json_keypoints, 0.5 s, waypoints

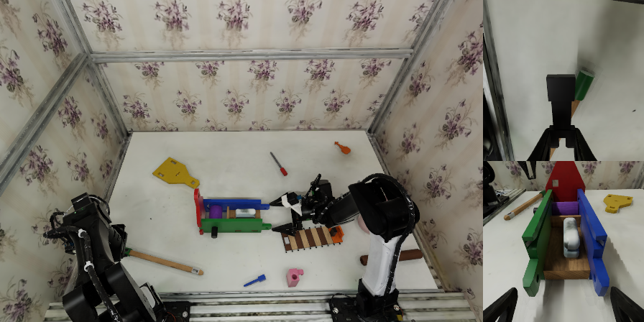R 292 -67 43, 1 97 -25, 100 -1 -1, 94. L 156 417 92, 7 6 -100, 99 9 7, 23. Camera -149 59 875, 64 -2 -77, -2 -100 0
{"right": {"points": [290.6, -183.3, 72.3, 234.9, -66.3, 43.4, 348.6, -67.6, 42.3]}, "left": {"points": [147.5, 409.9, 212.0, 177.2, 418.9, 94.1, 134.5, 414.9, 90.9]}}

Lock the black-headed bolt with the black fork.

{"right": {"points": [293.0, -135.4, 62.4, 239.3, -17.8, 31.4, 353.7, -21.1, 32.1]}, "left": {"points": [213.2, 269.7, 327.7, 270.9, 289.1, 223.1, 242.9, 299.3, 214.1]}}
